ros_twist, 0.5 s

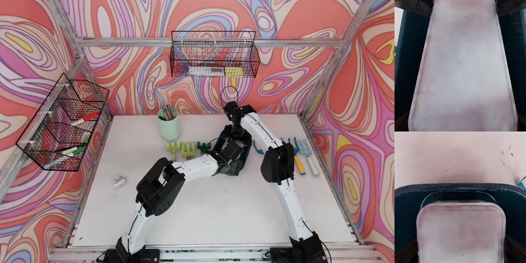R 505 -132 65, 18 -8 -98, -41 -91 0, 92. L 378 -70 67, 55 -24 -80, -42 -91 -1, 96. Camera -123 67 899, 64 -1 -77, -1 -100 0

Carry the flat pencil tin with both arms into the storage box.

right_twist: {linear: {x: 0.014, y: 0.005, z: -0.006}, angular: {x: 0.00, y: -0.09, z: 0.01}}
right_gripper: {position: 0.051}
left_twist: {linear: {x: -0.058, y: 0.236, z: 0.080}, angular: {x: 0.00, y: -0.04, z: 1.07}}
left_gripper: {position: 0.096}
